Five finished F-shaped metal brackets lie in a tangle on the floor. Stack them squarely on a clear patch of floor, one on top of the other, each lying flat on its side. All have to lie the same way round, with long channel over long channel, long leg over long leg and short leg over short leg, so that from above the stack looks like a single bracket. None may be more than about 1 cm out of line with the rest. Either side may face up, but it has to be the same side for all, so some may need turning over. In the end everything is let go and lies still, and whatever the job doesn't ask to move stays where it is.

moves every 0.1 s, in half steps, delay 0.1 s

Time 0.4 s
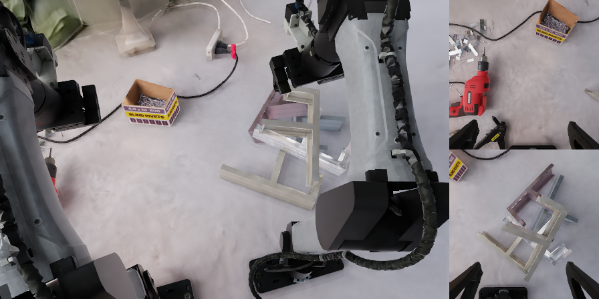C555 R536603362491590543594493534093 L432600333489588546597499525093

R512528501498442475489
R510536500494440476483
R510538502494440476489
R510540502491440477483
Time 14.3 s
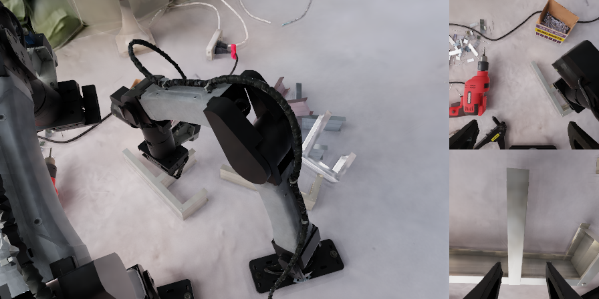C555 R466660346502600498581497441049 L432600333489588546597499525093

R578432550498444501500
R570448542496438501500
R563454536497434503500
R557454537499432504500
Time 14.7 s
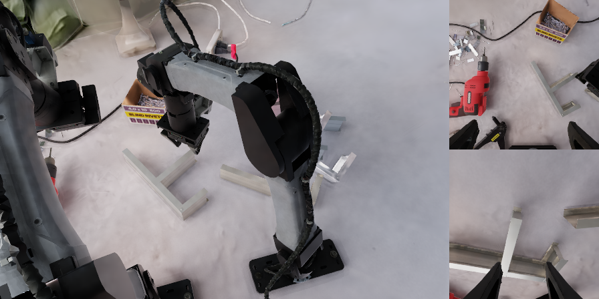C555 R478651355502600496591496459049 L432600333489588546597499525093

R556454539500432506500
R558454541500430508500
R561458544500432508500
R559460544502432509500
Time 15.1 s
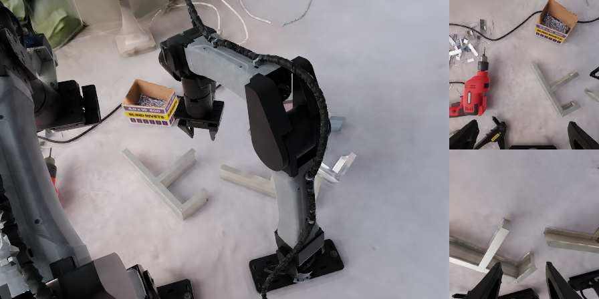C555 R487647361502600495599497487049 L432600333489588546597499525093

R557464543502432509500
R557466543502432509500
R559470546502432509500
R559476546502432509500
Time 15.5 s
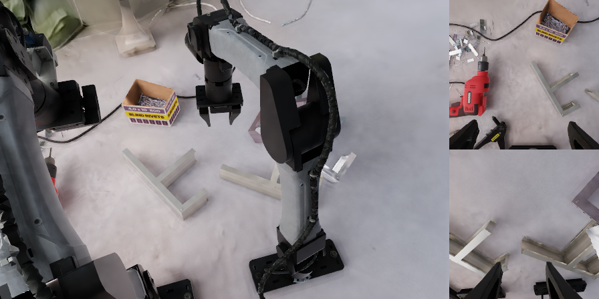C555 R497642369501600495599500515049 L432600333489588546597499525093

R559484546502432507500
R557492545500432506500
R556496547500432506500
R556498547500432506500
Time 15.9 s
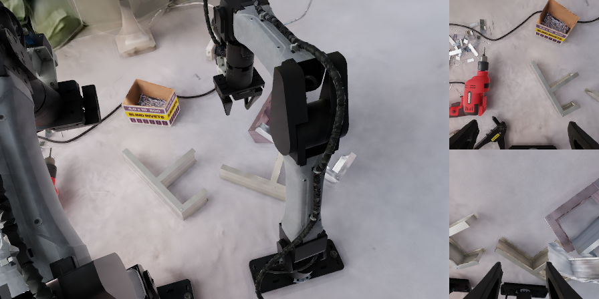C555 R508639376499600497591502542049 L432600333489588546597499525093

R556498547502432509500
R556500547502434509500
R556502547502434507500
R554504548502432507500
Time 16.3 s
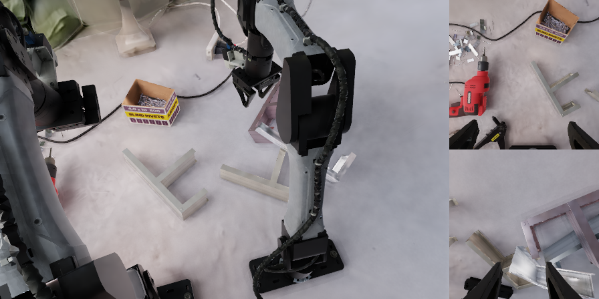C555 R518638384498600498576503565049 L432600333489588546597499525093

R555510551504434507500
R557512553506434508500
R555518553507448506500
R547522551509460506500
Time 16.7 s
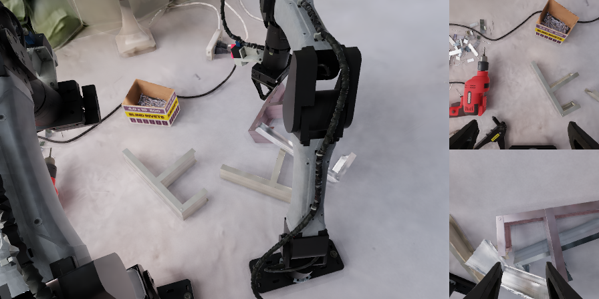C555 R528639391497600500555502583049 L432600333489588546597499525093

R538522547507472506500
R530520545509478506500
R519514540509484506500
R514518526505488505500
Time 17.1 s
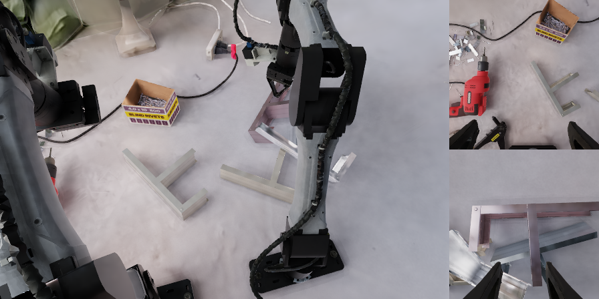C555 R536642397497600501546501589049 L432600333489588546597499525093

R510520519503492505500
R509522515501494504500
R507524512500496506500
R510528509499496506500
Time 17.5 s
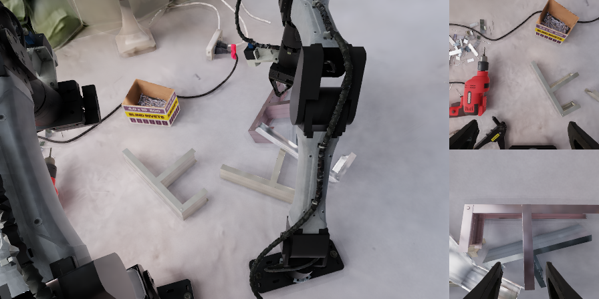C555 R536643399497600502543499590049 L432600333489588546597499525093

R511532505497498505500
R512534503495498505500
R505528503497496505500
R503522505497496505500
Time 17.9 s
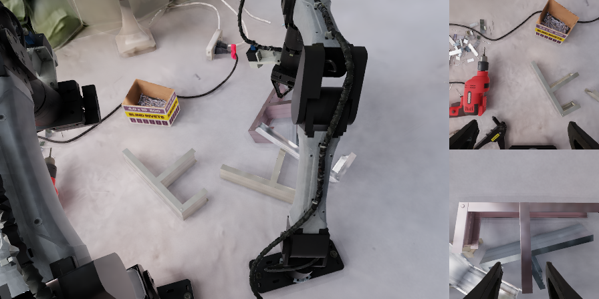C555 R538645399497600502543500590049 L432600333489588546597499525093

R501518504499496506500
R501518504
R501516504
R501516504
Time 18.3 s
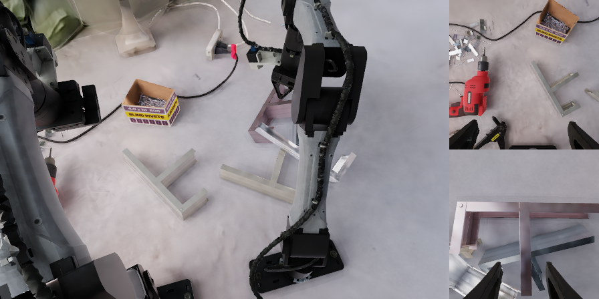C555 R538646399496600501542500591049 L432600333489588546597499525093

R501514502
R500512500
R498506500
hold
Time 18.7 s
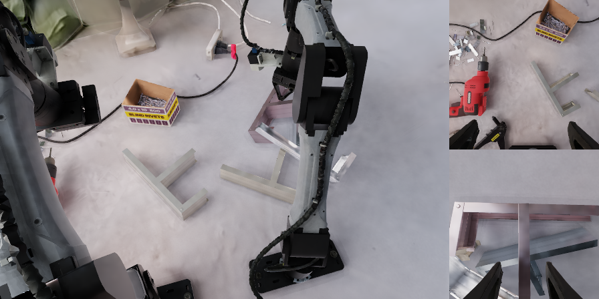C555 R539648399494600501541502591049 L432600333489588546597499525093

hold
hold
hold
R499516512505502497500
R500536525511502497500
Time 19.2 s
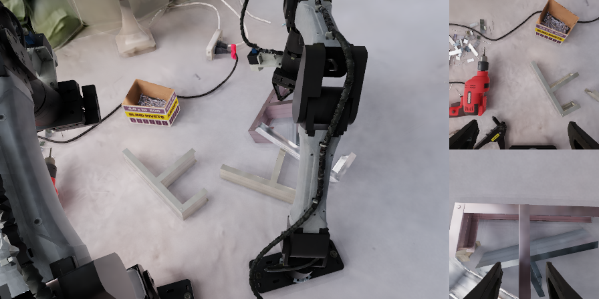C555 R538648399494600501541502591049 L432600333489588546597499525093

R500554518509502498500
R503554513507502498500
R501538511507502498500
R501528511507502498500
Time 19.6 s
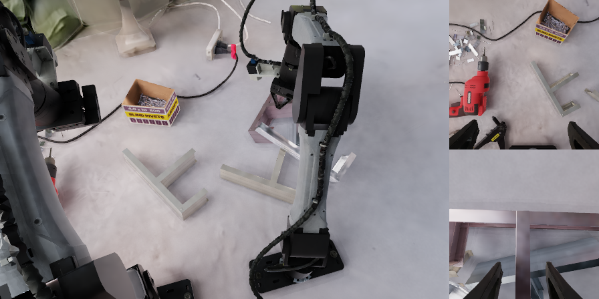C555 R538657400494600501541502591049 L432600333489588546597499525093

R502524509
R500520506503502497500
R501516504
R501510504
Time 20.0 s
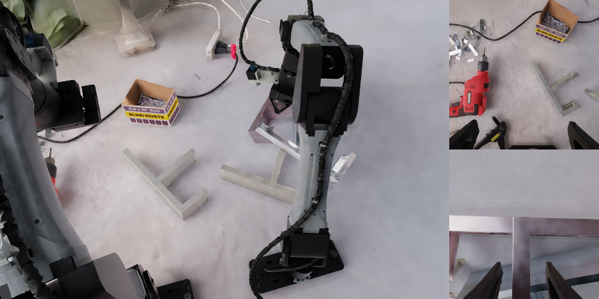C555 R538662400494600502541501591049 L432600333489588546597499525093

R500514498499502498500
R500516494
R500518494
R500518492497502497500
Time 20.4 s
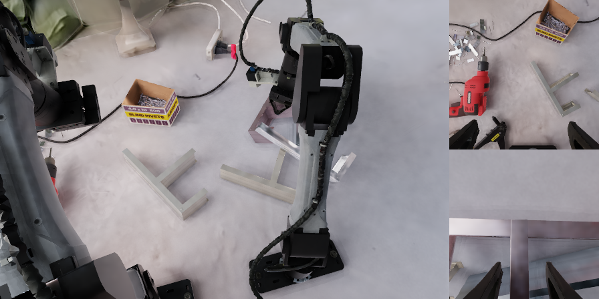C555 R538664400494600502541501591049 L432600333489588546597499525093

R499510496
R500506500
R499504498
hold
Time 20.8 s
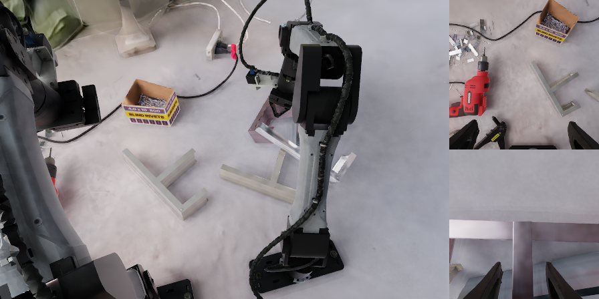C555 R538665399494600501541502591049 L432600333489588546597499525093

hold
hold
hold
hold
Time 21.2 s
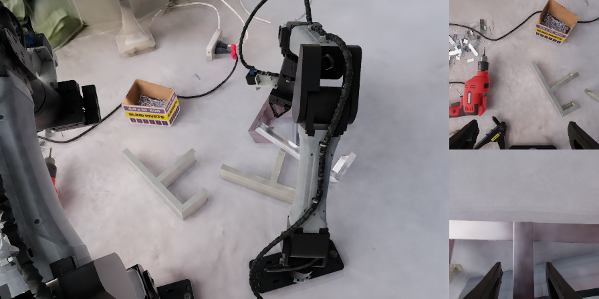C555 R538665399494600501541502591049 L432600333489588546597499525093

hold
hold
hold
hold
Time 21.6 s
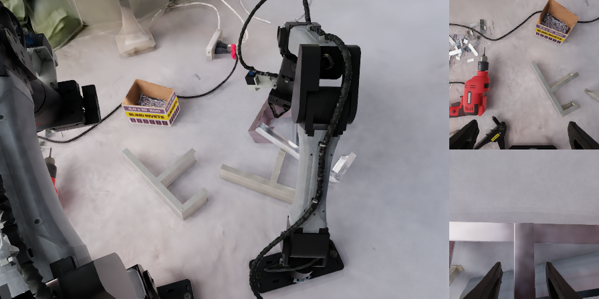C555 R538665399495600501542502591049 L432600333489588546597499525093

hold
hold
R500500502500500500460
R500500502500500500460
R500500502500500500470
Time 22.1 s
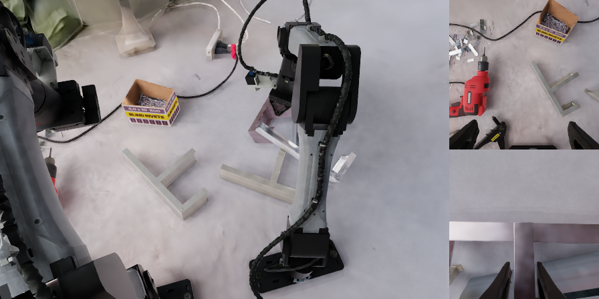C555 R538665399495600501542501591030 L432600333489588546597499525093

R500500500500500502485
R500498500500500502485
R500498500500500500485
R499482487492500500490
R500464475483500502490
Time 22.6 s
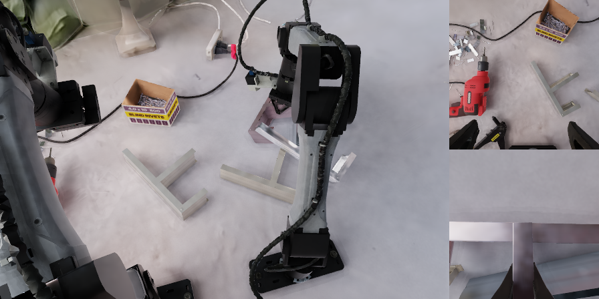C555 R538666399495600500542502591015 L432600333489588546597499525093

R498436483485498502490
R498412493491496504490
R487386509504488507490
R477372517512480509490
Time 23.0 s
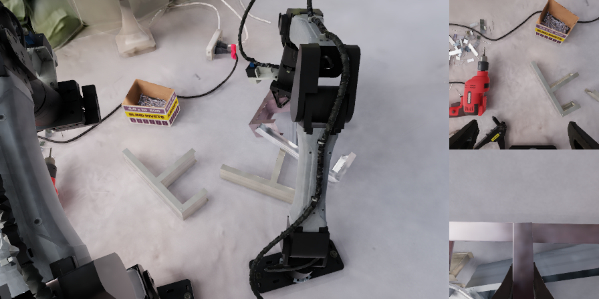C555 R538657400495600497542504591015 L432600333489588546597499525093

R451372506517468515490
R428378492518460517490
R413406468512454517490
R410416457512454519490
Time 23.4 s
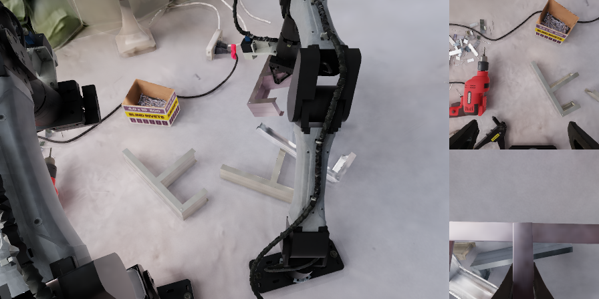C555 R532640404491599506530497595015 L432600333489588546597499525093

R428422459514460518490
R428422457520462519490
R425430454521460522490
R432440460519464521490
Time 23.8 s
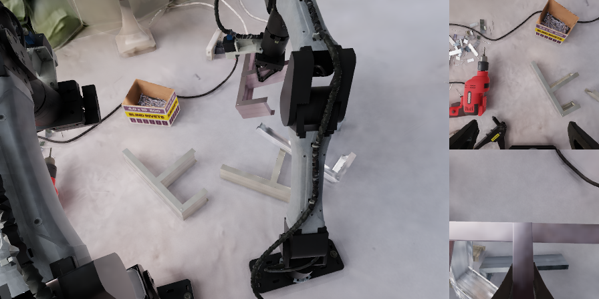C555 R521634398484598506511496599015 L432600333489588546597499525093

R424446467521462524490
R420452466522460526490
R428456468521464524490
R421456462518462525490
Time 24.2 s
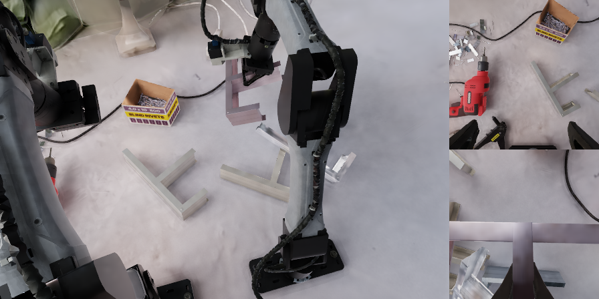C555 R510632392475597505494493600015 L432600333489588546597499525093

R419456459518462527490
R428460459516464527490
R428466449510462527490
R427468447508462527490
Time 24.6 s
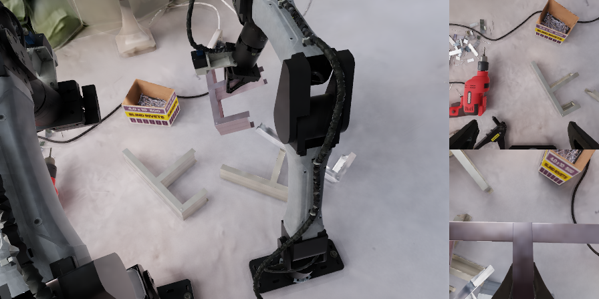C555 R499631385467594502478491597015 L432600333489588546597499525093

R433470446506464526490
R431472439504462526490
R431474438501462527490
R436474441500466525490
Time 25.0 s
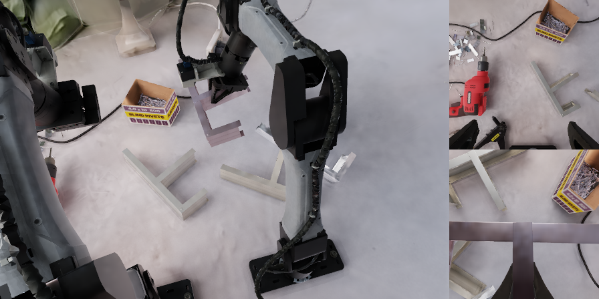C555 R490633377461592492462491592015 L432600333489588546597499525093

R435478438498464524490
R433482436496464526490
R439486437494466523490
R440498436492468523490
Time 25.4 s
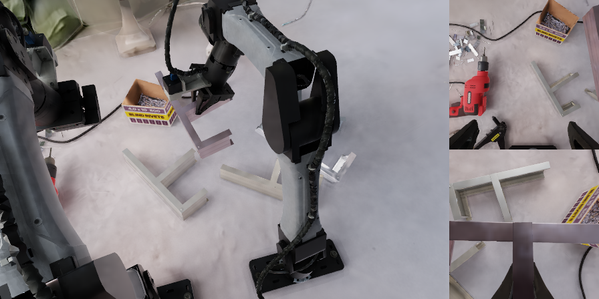C555 R481634369457589482447491584015 L432600333489588546597499525093

R437508437490470522490
R440512442489472520490
R440520444489476518490
R444530443488478514490
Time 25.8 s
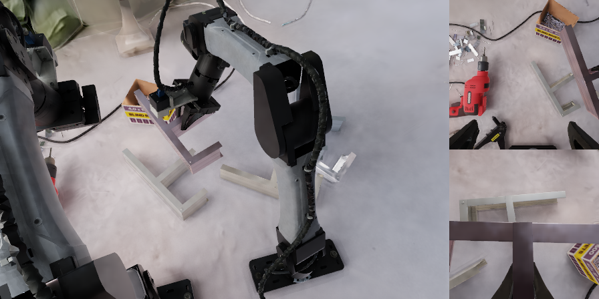C555 R472638360457585472435492576015 L432600333489588546597499525093

R449538442487482511490
R461522459489488512490
R466520469491492510490
R473518477493494511490
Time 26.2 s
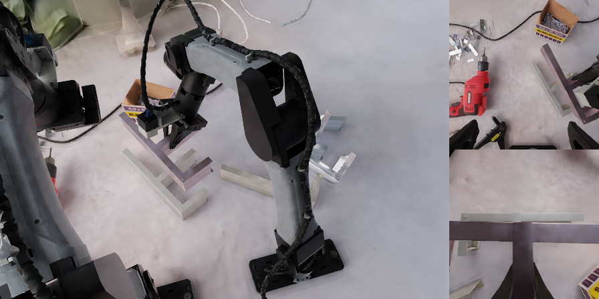C555 R466645352459584463429496570015 L432600333489588546597499525093

R476522473492494508490
R476520471492494508490
R481512479492496508490
R486506482492498508490
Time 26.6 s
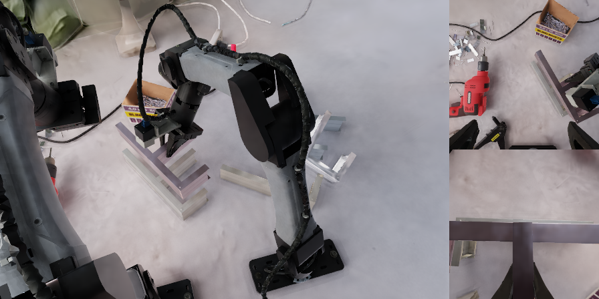C555 R464650349461583461426497567015 L432600333489588546597499525093

R489504485492500506490
R492506484490500506490
R492506482490500506490
R494508482490502506490
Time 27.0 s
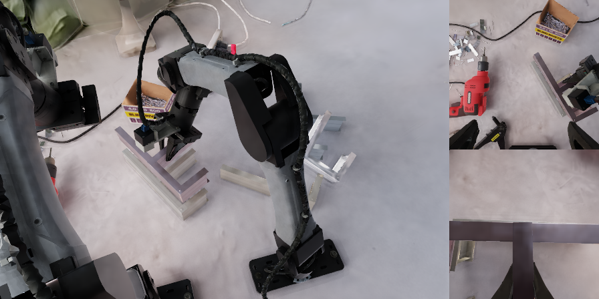C555 R463653348461583460426498567015 L432600333489588546597499525093

R494504482490502506490
R491498485492502506490
R491492487492502506490
R491490487492500506490
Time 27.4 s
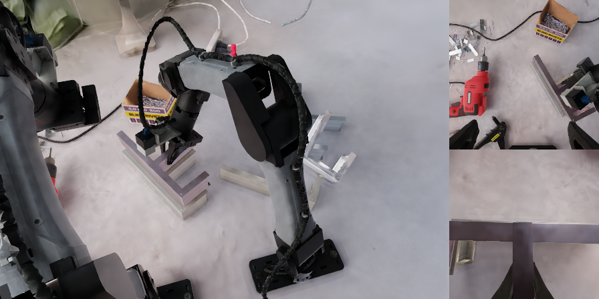C555 R464655347462583459426499567015 L432600333489588546597499525093

R493490488492500506490
R493490488492500506490
R493488488492500506490
R493488488492500506490
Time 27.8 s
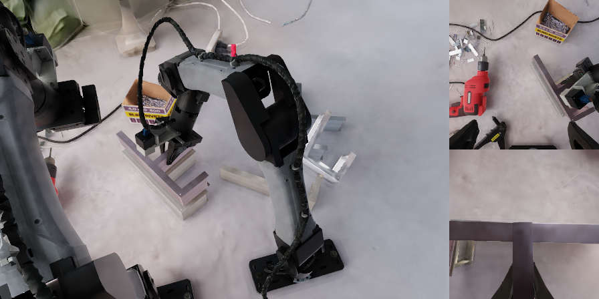C555 R464655347462583458426499567015 L432600333489588546597499525093

R496490491495500505490
R498492493
R501494496
R503496497
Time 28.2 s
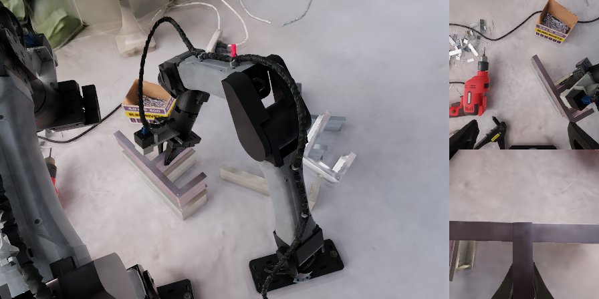C555 R462654346459580456426499567015 L432600333489588546597499525093

hold
hold
hold
R500506500502502499490
R498512500
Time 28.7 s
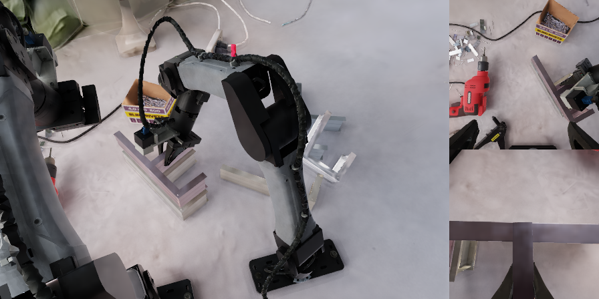C555 R463654346459580455426500567015 L432600333489588546597499525093

R496514499
R495514503506502500490
R494516507506502500490
R496514507506502500490
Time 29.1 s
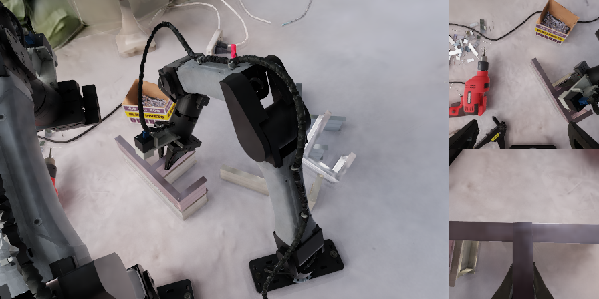C555 R463656344460580454426502567015 L432600333489588546597499525093

R498512508506502500490
R500514506
R500512508
R498508510
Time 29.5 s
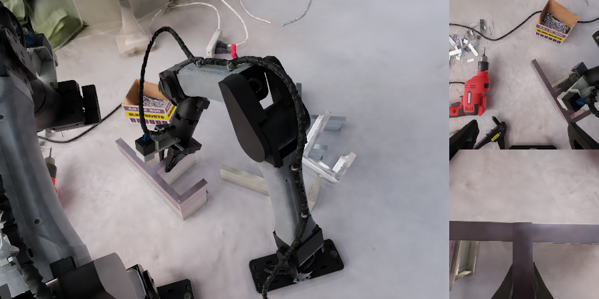C555 R463658344461580454426502567015 L432600333489588546597499525093

R497504512
R498504510
R498502510
R498502510
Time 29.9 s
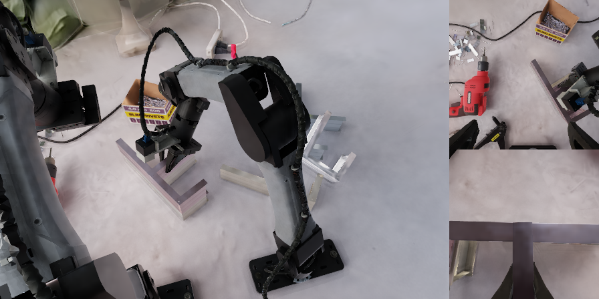C555 R463658344460580455426501567015 L432600333489588546597499525093

R500502508
R500502506
R501502504
hold
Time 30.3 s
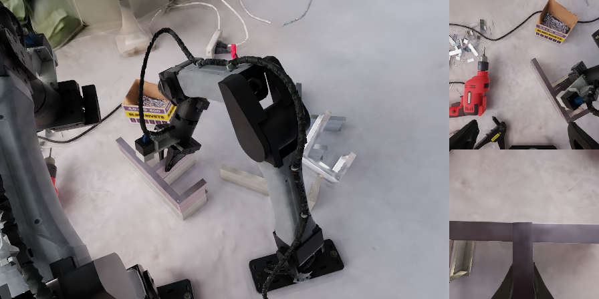C555 R462658345460580456426500568015 L432600333489588546597499525093

hold
R501500502500500498536 L491486487498492500500
R501500502500500500536 L481472477496486499500
R524476504497498495526 L467448475503480503500
